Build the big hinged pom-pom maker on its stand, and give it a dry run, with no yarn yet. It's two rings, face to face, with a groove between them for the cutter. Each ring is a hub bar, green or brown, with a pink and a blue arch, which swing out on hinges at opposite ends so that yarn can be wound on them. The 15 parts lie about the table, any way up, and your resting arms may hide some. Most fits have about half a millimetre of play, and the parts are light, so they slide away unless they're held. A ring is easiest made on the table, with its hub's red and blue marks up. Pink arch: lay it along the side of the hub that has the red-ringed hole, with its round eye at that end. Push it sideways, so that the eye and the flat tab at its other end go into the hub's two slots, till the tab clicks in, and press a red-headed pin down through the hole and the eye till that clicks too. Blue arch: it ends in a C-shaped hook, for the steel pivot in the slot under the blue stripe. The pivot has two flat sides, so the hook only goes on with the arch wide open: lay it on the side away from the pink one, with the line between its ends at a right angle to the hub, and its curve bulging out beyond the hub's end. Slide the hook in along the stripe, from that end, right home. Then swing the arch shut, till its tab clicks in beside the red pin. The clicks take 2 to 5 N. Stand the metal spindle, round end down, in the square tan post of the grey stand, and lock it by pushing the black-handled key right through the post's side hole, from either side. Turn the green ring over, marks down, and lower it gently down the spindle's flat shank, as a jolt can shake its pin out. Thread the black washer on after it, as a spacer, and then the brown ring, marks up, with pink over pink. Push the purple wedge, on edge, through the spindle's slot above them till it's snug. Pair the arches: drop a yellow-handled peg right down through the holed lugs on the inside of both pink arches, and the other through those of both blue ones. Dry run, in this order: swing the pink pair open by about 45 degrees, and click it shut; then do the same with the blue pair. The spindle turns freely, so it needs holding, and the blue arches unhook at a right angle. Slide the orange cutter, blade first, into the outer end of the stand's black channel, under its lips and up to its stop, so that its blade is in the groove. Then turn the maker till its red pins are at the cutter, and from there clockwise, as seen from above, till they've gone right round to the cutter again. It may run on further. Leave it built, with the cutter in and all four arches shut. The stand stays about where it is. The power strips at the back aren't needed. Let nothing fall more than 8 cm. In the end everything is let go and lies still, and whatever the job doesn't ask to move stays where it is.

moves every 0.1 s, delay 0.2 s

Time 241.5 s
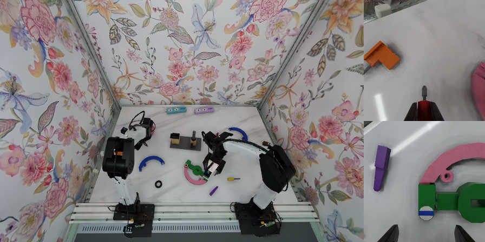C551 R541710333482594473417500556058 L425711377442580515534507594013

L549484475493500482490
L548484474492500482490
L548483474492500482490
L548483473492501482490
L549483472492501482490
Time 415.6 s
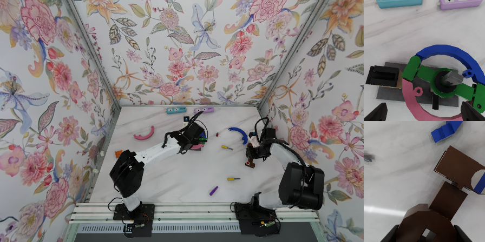C551 R605711359494596529599502514054 L509684378505573568600492501077

R464494493504506499490 L474478498492490488500
R474493497505505500490 L480478497495492490500
R477493498505507500490 L481478496495492490463
R475494496504508500490 L481480495494491489463
R465494493504507500490 L475479497493489488480
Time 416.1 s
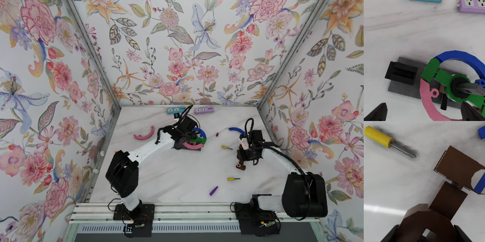C551 R592710356494595529599501515054 L501682379502578563598485515077

R475493497505506501490 L479479498496492490500
R478494497505508500490 L480480497496492490500
R476494496505508500490 L481481495495492489500
R465494494505507500490 L476481497494489488500
R476494497504507501490 L481481497496492490500
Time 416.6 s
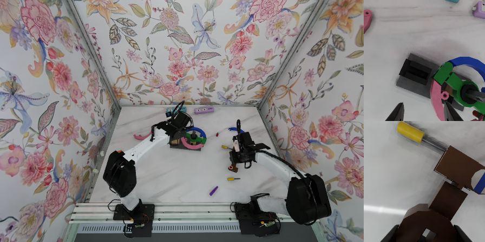C551 R579710352496595529599501512054 L493681380501583556593479529041

R478494498504508501490 L482481496496492490500
R475494499505509501490 L483483496495491489500
R463494498505507500490 L478482498495489488500
R472492503505507501490 L482483497497492491500
R473490506506508502490 L484487496496492491500
